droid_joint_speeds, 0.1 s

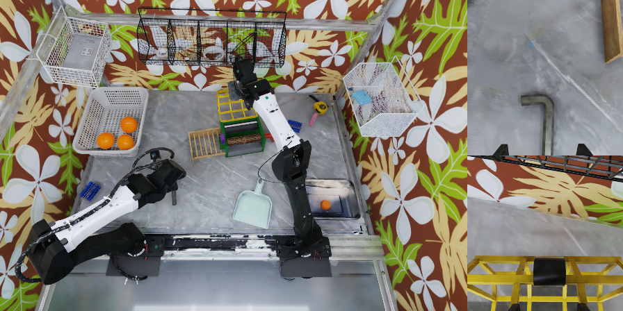R joints 26 137 147 -54 11 10, 565 -62 236, 72 15 -68, 20 -98 0, 37. L joints -43 59 41 -47 -30 -49, 223 209 126, 60 11 -79, 19 -98 1, 45. Camera -161 -26 981, 49 -2 -87, 0 -100 2

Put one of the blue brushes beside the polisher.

[0.01, -0.28, -0.12, -0.16, 0.01, 0.03, 0.58, 0.00, 0.00, 0.00, 0.00, 0.00, 0.00, 0.50]
